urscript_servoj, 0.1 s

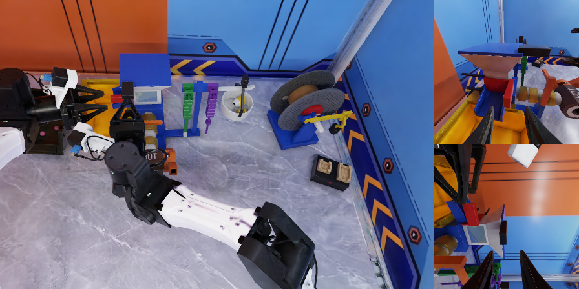R joints 54 119 86 33 52 -88, 439 76 258, 100 4 0, 0 -2 100, 36. L joints 1 125 86 25 76 14, 515 152 187, 26 -96 -8, -97 -26 0, 42. Camera 6 2 847, 50 -16 -85, -9 -99 14
servoj([0.9405, 2.0792, 1.5069, 0.5729, 0.9006, -1.5403]) # right
rq_move(159) # right
servoj([0.0189, 2.1891, 1.5026, 0.4365, 1.3183, 0.2394]) # left
rq_move(141) # left

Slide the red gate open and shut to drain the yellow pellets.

rq_move(160) # right
servoj([-0.0136, 2.1978, 1.5136, 0.4388, 1.2753, 0.2279]) # left
rq_move(140) # left
